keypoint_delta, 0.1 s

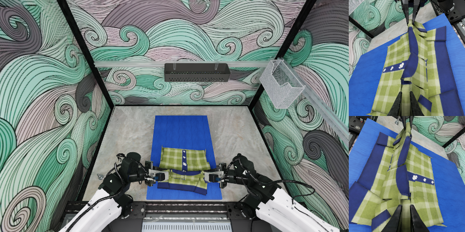R 150 724 267, -82 48 31, 3 -51 86, 11. L -46 713 272, 85 44 28, 2 51 -86, 11. Camera 899, 0 76 65, 100 0 0

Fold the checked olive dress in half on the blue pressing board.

R496502483485458520486463496 L502506479510468520510473497
